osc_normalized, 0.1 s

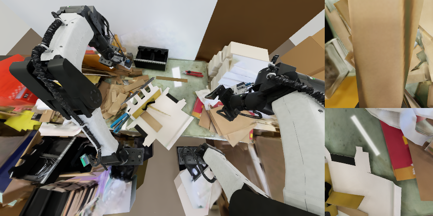R 226 -245 166, 35 28 -89, -60 -66 -44, 93. L 481 245 158, 28 0 -96, -89 37 -26, 29. Camera 52 -3 547, 38 -1 -92, -1 -100 1

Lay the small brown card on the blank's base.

[0.000, 0.000, 0.000, 0.000, 0.000, 0.000, -1.00, -0.064, -0.086, 0.040, 0.001, -0.021, -0.036, 0.49]
